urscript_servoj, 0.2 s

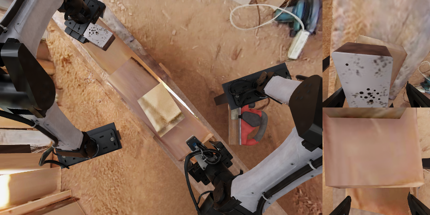R joints 130 107 70 -63 24 112, -133 -44 51, 41 12 -90, 34 -94 3, 83. L joints -22 119 93 -63 1 -62, 370 156 60, 2 -1 -100, 64 -77 2, 88. Camera 3 13 717, 6 2 -100, -33 -94 -4
servoj([2.2632, 1.8750, 1.2250, -1.1077, 0.4145, 1.9461]) # right
rq_move(24) # right
servoj([-0.3921, 2.0842, 1.6288, -1.0988, 0.0098, -1.0887]) # left
rq_move(10) # left

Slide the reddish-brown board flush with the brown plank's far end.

servoj([2.2696, 1.8892, 1.1825, -1.0916, 0.4571, 1.9632]) # right
rq_move(25) # right
servoj([-0.3910, 2.0931, 1.5814, -1.0791, 0.0083, -1.0875]) # left
